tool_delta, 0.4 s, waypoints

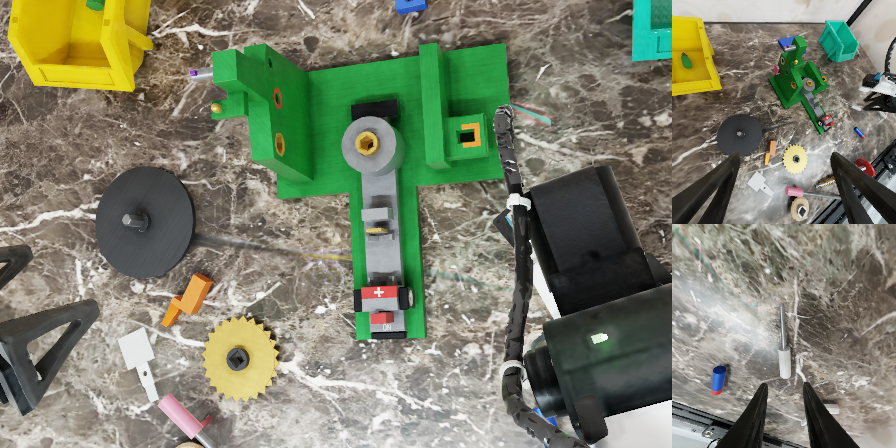R 17 633 -36, 0 100 1, 77 -1 64, 37. L -395 486 -4, 49 71 51, 85 -28 -44, 94. Camera 692, -31 95 8, 95 32 0

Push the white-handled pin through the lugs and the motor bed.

R499500540500500495501 L500500500
